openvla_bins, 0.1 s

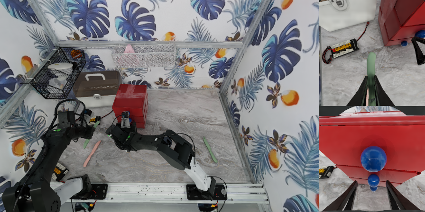R -190 97 879, -6 -49 87, 100 -3 5, 63. L -378 133 816, 16 5 99, 97 17 -16, 16. Camera 872, 0 -63 -78

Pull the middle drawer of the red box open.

128 128 128 128 128 128 175 128 128 128 128 128 128 0
